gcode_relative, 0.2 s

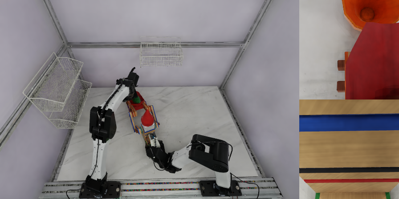R 250 41 13, 80 31 -51, 36 -93 0, 63. L 517 194 136, 43 18 -89, 36 -93 -1, 3. Camera -127 62 878, 65 -1 -76, -2 -100 0

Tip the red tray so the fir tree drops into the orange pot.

T1 G91 G1 X6.3 Y2.4 Z0.2 A0.0 B0.2 C0.3 S21.8
T2 G91 G1 X3.7 Y1.4 Z1.8 A-1.0 B2.5 C0.0 S0.0
